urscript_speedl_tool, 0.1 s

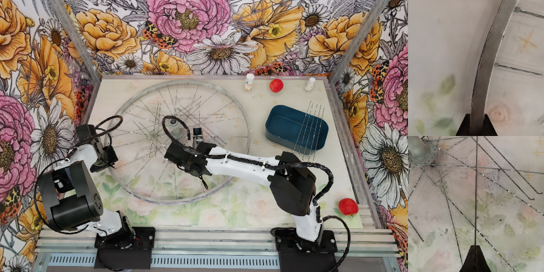R -16 828 387, 4 85 53, 100 -7 4, 1. L -383 893 408, -10 95 30, 88 -6 47, 13. Camera 928, 0 86 51, 100 1 0

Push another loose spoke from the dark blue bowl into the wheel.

speedl(in_tool([-0.003, -0.002, 0.006, 0.01, 0.00, -0.02]), a=5) # right
rq_move(255) # right
speedl(in_tool([0.000, 0.000, 0.000, 0.00, 0.00, 0.00]), a=5) # left
rq_move(232) # left
